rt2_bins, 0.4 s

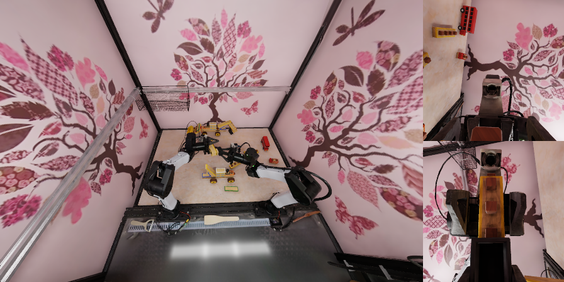R 295 -3 237, 39 92 2, -14 8 -99, 31. L 360 25 233, 21 -97 -14, 17 -10 98, 58. Camera -140 80 871, 64 -3 -77, -4 -100 0

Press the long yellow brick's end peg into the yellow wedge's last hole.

0 128 128 128 129 129 128 255 127 128 127 128 128 128 97
